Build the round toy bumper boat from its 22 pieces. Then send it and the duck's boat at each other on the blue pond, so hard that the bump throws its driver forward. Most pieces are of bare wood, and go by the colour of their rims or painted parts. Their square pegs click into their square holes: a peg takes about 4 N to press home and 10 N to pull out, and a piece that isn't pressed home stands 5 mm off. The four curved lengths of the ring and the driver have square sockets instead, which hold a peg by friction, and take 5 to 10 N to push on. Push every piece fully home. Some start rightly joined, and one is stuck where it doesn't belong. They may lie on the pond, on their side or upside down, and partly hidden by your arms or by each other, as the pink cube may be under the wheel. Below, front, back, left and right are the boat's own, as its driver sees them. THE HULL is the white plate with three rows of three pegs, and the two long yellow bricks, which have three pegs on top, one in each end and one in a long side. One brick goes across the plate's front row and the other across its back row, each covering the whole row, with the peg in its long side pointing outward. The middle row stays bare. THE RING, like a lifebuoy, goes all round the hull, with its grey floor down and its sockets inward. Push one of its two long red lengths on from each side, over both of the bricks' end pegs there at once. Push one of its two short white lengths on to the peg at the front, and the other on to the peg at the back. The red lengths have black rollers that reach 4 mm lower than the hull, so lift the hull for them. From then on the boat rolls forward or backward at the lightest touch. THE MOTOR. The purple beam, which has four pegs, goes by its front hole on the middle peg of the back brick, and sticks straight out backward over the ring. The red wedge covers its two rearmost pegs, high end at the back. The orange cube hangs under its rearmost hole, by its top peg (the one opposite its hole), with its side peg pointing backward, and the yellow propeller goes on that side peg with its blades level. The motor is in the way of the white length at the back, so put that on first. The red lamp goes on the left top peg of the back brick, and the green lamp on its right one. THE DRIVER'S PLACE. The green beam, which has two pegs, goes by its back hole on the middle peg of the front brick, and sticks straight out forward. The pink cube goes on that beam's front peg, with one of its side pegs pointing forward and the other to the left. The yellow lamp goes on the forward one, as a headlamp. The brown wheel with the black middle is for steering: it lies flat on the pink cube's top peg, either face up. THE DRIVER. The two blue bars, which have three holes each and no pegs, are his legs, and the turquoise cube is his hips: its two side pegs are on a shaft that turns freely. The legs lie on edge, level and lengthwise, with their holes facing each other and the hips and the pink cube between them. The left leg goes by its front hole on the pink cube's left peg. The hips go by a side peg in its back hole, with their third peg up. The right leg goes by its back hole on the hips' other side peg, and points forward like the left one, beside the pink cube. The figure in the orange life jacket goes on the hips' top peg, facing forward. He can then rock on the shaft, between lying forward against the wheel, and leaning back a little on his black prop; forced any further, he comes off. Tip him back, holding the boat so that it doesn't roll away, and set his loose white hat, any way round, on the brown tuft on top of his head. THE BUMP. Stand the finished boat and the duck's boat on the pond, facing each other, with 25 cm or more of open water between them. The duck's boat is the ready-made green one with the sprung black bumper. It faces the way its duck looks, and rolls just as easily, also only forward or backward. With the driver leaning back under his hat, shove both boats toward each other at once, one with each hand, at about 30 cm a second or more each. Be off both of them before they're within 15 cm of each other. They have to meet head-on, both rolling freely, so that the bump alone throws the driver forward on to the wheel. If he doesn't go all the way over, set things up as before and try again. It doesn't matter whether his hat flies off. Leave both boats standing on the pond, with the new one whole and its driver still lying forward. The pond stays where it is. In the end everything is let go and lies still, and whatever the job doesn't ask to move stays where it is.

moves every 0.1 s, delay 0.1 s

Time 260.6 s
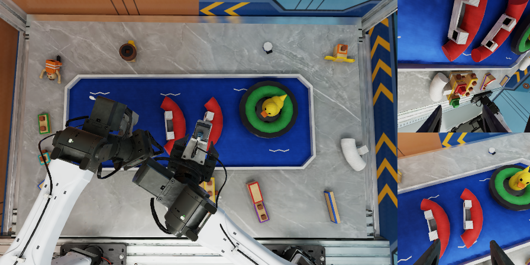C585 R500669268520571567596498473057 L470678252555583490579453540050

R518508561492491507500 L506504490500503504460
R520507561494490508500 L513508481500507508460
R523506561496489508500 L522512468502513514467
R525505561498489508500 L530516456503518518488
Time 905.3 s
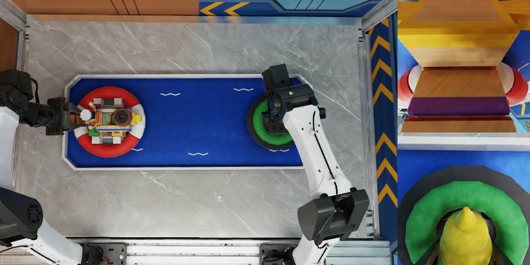C585 R559705280526596499505497400056 L413701279552586503497498600031

R503485499
R503485499
R503484499
R503484499
R504485499
R504484499
R504485499
R503485499
R503484499
R503484499
R503484499
R503484499
R503484499
R503485499
R504489499503501499490
R505493499503501499490
R505495500503501499490
R504498500503502499490
R503500501503502500490
R501501500502501500490
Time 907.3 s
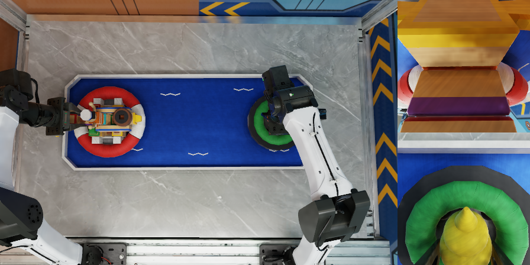C585 R560705280528596500505499400056 L413701279552586503497498600031

R499501500500500501490
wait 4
R498503498 L500497504502500500490
R497505496498500501490 L500494508504500500490
R497506494497500501490 L500492510506500500490
R497507493496500502490 L499491512507500500490
R497507493496500502514 L499491512507500500523
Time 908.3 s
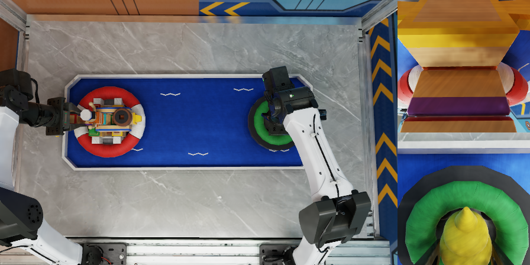C585 R560706280528596501505499400056 L413701279552586503497498600031

R497507493496500502510 L499491512507500500523
R497507493496500502509 L499491512507500500521
R497507494497500502500 L499491512507500500500
R497507494497500501500 L499491512507499500500
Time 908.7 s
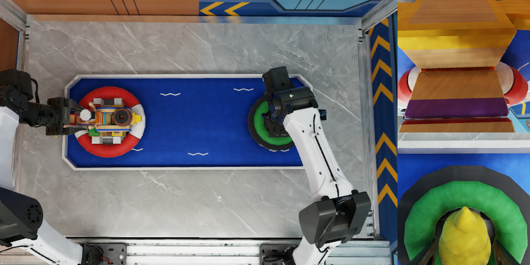C585 R560706280527596500505499400065 L413701279552586503498498600052

R497507494497500501500 L500491511506499500500
R498506495 L500491510505499500500
R495496496 L493484507504499500500
R491485496498500501500 L486478506503499500500
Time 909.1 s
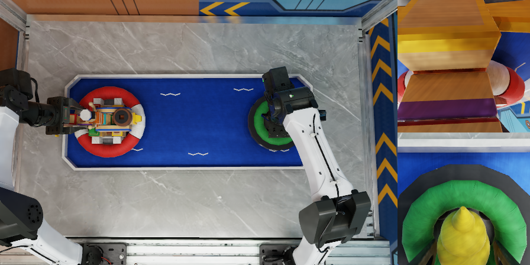C585 R560706279527596500505498400065 L413701280551586504498496600052

R488478496 L482466505505501501500
R487476497498500501500 L478460502506503501500
R486472494497499502500 L479452503518511504460
R487467494496499502500 L480445507529519507460
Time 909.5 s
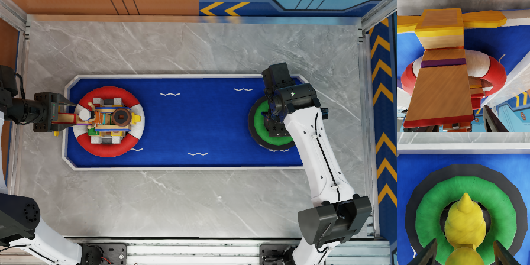C585 R557699280527596501505499400065 L408692282550586509500490600044

R499464493496491507500 L483447504536528511465
R510463493495483512500 L484443504542533515486
R519476492494469518460 L483446504546536519500
R525478496497459522460 L481453505546538523500
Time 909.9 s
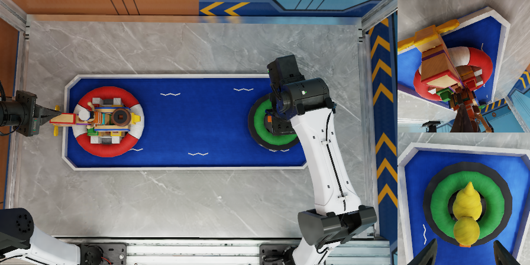C585 R558686280518598501517498401047 L402680281546586522530462587000

R524481499502451525460 L478463508545539527500
R518487499505445525474 L476469511544540530500
R514495502510442525485 L475476511543540534500
R513499505514441525500 L474480511543540537500
